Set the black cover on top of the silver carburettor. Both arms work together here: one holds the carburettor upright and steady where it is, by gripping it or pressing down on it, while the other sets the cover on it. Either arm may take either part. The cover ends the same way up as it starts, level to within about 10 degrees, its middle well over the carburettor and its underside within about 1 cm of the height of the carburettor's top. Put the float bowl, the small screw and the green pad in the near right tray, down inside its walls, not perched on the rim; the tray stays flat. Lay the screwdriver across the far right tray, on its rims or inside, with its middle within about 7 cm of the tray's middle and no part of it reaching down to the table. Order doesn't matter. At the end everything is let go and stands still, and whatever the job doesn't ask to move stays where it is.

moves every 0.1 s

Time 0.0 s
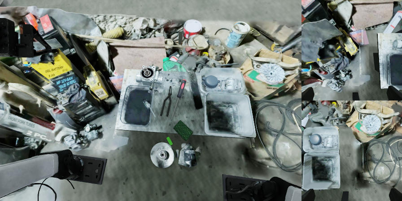C566 R595567293504589546599501488095 L419567317507588546599497489095

R496505504500496500500 L505505501498497499500
R492510507500493500500 L510509503496495497500
R484520514500486500500 L518517505492490495500
R477524522501480499500 L522524507489484493500
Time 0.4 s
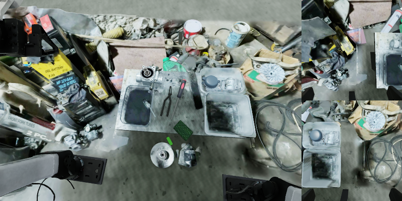C566 R593573294501591542600502494095 L424569318509590542599494491095

R481516521503483499500 L516521506491485494500
R481515524505482499493 L516521506491483494500
R480518527505480499493 L517521506491481493500
R481517524504482500500 L516518506492483494500
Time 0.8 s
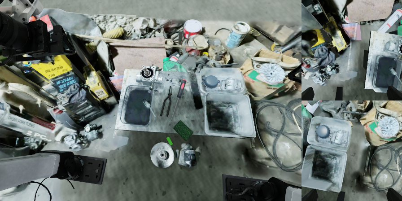C566 R587579298495591542600501509088 L429575320509593536599489503095

R479520526504480500500 L519522506490482493500
R477520528504479500500 L520523506489480493500
R479518524504481500500 L516520505490483494500
R477520525504480501494 L520523505489483494500
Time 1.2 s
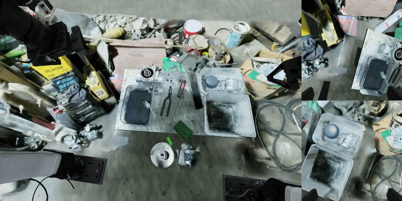C566 R581588304487591539596502529087 L437583322511596527597484520095

R477522526504478501494 L522524505489481493500
R478518523504481501500 L519521503490483493500
R476521524503479501500 L522523503489483493500
R475522525504478501500 L524524504488482492500
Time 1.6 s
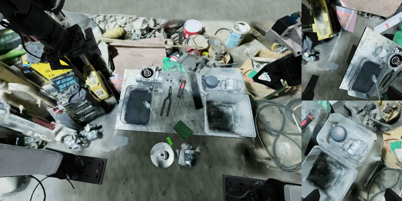C566 R575595310480591535589502546083 L444589324512597520592481536095

R477518522504480501500 L520520503489484493500
R476522522503479501493 L524522503488483492500
R474523523503478501493 L525522503488482491500
R477520520503481502500 L522518502489485492500
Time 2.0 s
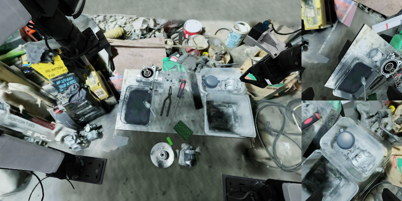C566 R570602315474591532580502560076 L449595326515598513585480549095

R475522521502479502500 L524521503488484492500
R474522523503478502500 L526522503487482491500
R476518520503480502500 L523518503489485493500
R475519522504480502493 L523518502489485492500
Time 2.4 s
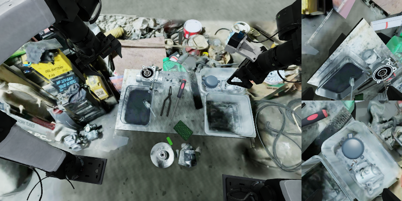C566 R563613319468592523566505575075 L458603328521598506575480563095

R475518524505480502493 L522517503489484492500
R475518525505481503500 L520516502489484492500
R475525523504483503500 L520519502487484492500
R477527519503486503500 L519518502486484492500
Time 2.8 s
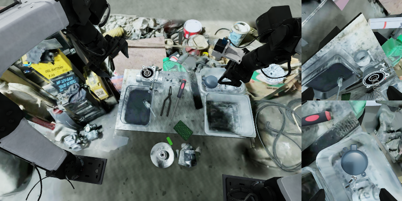C566 R558622325465592517554505584070 L463609330528596501564481575095

R480523517504488503500 L517516501487485493500
R483519515504492503500 L516515501486483492489
R487513512504494503500 L516513502486482491489
R489508508503496503500 L513510501488485492494
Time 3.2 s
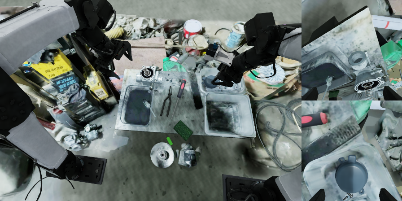C566 R555628328464592518548502587070 L468614332534594496551485585085

R491506504501497503500 L511511500487486492488
R492505501500497503500 L508510499487486492488
R492505499499497503500 L505510499487486492493
R492505499499497503500 L502509498488488494500
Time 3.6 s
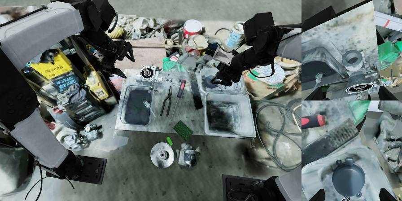C566 R554628329464591519548501588070 L471616333541591494540488591073

R493505498499498503500 L501510496488488495490
R493505498499498503500 L501511495487488495490
R493505498499498503500 L500512495486487494494
R493504498499498503500 L499512496486488494495
